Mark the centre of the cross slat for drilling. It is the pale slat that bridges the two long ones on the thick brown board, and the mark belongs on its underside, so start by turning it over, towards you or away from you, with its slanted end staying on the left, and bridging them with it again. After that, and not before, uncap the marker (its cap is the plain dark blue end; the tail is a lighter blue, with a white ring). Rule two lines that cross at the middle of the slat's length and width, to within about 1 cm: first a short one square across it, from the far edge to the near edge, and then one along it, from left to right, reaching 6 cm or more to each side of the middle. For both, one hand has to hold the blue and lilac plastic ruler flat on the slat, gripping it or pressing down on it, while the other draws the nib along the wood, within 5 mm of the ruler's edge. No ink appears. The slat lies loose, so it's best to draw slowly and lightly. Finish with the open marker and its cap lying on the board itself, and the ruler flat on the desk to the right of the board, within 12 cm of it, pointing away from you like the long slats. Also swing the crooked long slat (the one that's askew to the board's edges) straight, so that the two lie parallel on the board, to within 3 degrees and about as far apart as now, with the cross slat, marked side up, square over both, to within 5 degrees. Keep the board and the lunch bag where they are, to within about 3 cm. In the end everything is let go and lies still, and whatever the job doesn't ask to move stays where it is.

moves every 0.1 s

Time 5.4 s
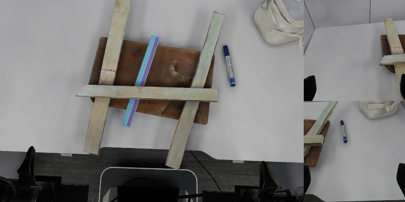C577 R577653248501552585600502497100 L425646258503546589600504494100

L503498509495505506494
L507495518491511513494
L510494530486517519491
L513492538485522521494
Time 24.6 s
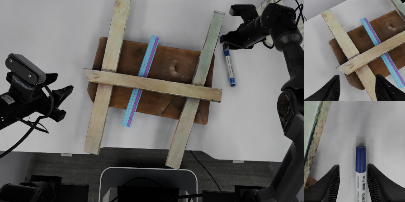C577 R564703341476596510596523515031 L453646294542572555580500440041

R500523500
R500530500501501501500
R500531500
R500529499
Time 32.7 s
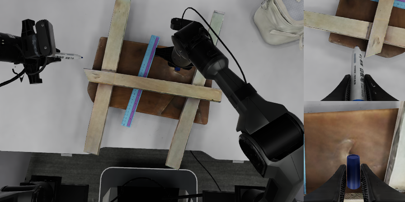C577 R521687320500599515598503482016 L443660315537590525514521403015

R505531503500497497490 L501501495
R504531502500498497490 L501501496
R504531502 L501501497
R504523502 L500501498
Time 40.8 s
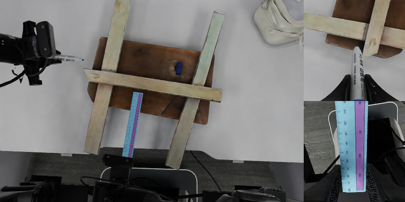C577 R482688231499600498599500485028 L443660313538590523513519403015

R528494555
R534497565
R535497566 L516500503498501498490
R534497565501498501490 L532500506497503497490
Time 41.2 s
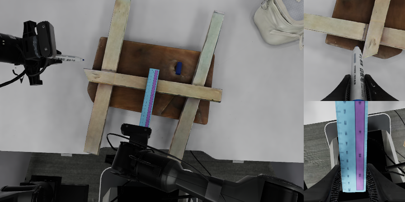C577 R494687250501600497599499483028 L445660314538590522513519403015

R523498544 L555505507494505495490
R512499525 L571509507492507494490
R504504509 L577518502491507494490
R501508504 L578523498491506495490
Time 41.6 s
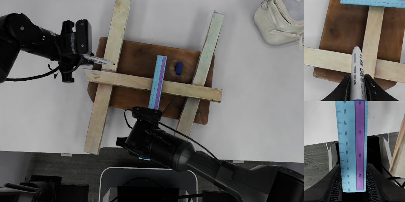C577 R498687258500600497599499484028 L466664313544589510504509400015

R500512503 L575530492491505496490
R500513503 L572534491492504497490
R500511503 L548523495496502498490
R500508502 L525511500
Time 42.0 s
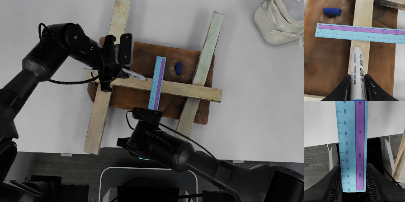C577 R498690258499600498599501484028 L486675308546589498497499400015

R501505502 L510500504
R501504502 L504498505
R501503502 L502498505
R501503502 L502498505
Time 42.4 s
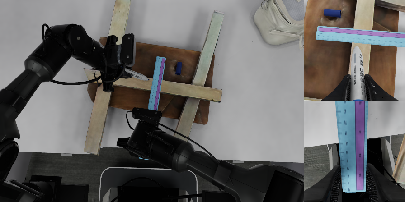C577 R498690258499600498599501484028 L487675309547589499498500400015

R501503502 L502498504
R501503502 L502499503
R501502502
R501501501
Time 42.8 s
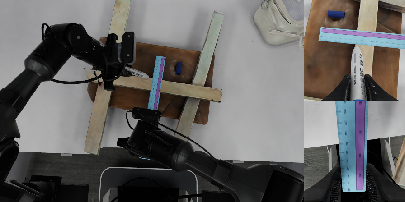C577 R498691258499600498599500485028 L487674310547588500499501400015

hold
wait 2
R500501500 L503503499
R500502500 L504506498
R500502500 L504509498
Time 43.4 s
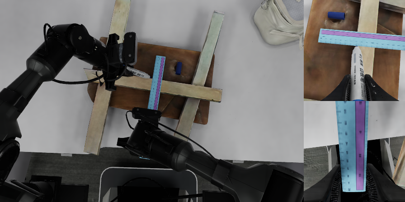C577 R498691258499600498599500486028 L488675310547588501499501400015

R500502500 L502512498
R500502500 L500512497
L499511497
L499507497
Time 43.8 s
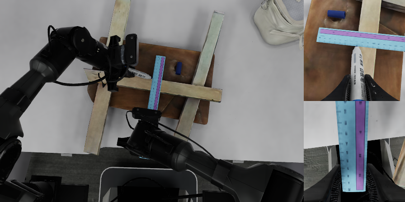C577 R498691258499600498599500486028 L489677310547588501501501400015

L499505497
L499504497
L499504496
L499504496
L499504496
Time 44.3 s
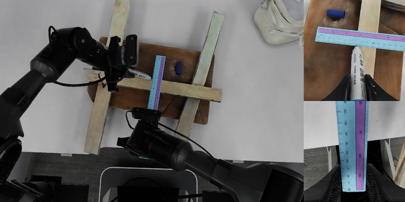C577 R498691258499600498599500486028 L489678310547588501500501400015

L499503497
hold
hold
hold
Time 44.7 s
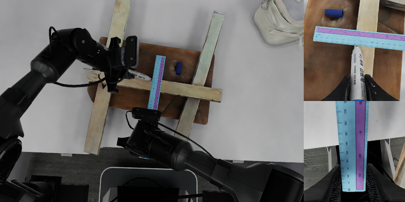C577 R498691259499600498599500486028 L489678309547588500500501400015

hold
L500502500
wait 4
L500501498
L501501497
L501501494
L500500490
L499500488
L499500485
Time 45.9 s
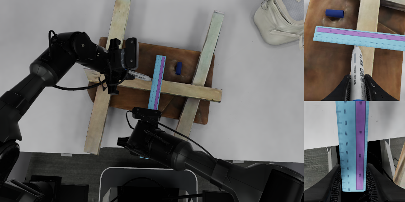C577 R498692259499600498599500486028 L489678308548588503501503400015

L499500484
L499499483
L498501483
L498501484
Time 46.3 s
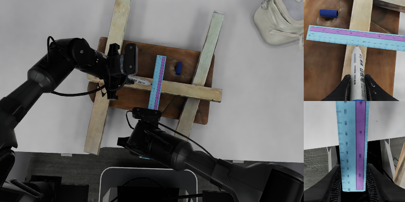C577 R498692259499600498599500485028 L489678305548588503501503400015

L498500484
L498500483
L498501483
L498501483
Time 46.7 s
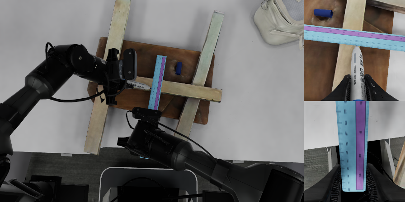C577 R498692259499600498599500485028 L488678302548588503501503400015

L498501484
L498500483
L497500485
L496498490
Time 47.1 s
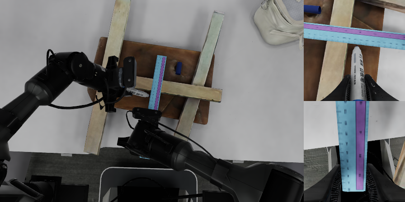C577 R498692259500600498599500485028 L487680297547588500500500400015

L495495496
L494494499
L495484501
L497474502
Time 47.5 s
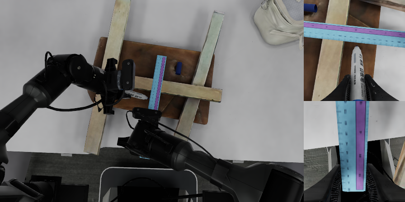C577 R498692259500600498599500485028 L487680295546589500499500400015

L498476502
L498483502
L497492501
L497495502
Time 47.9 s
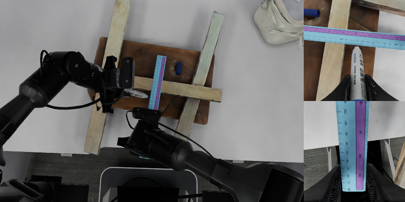C577 R498692259500600498599500485028 L487677296547588500498501400015

L500500500500500500490
hold
hold
hold
L499498501
L499498501
L499498501
hold
L500498501
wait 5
L497490501
